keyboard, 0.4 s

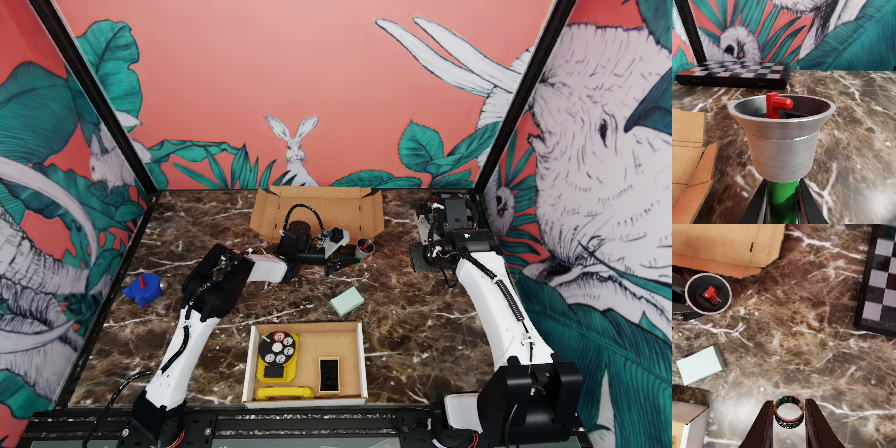R 208 677 458, -9 87 49, 98 -1 18, 20. L 61 815 551, 98 17 7, 7 0 -100, 21. Camera 870, 0 77 64, 100 0 0

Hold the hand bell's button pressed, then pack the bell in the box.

R> x4 L> a1 f5 x21
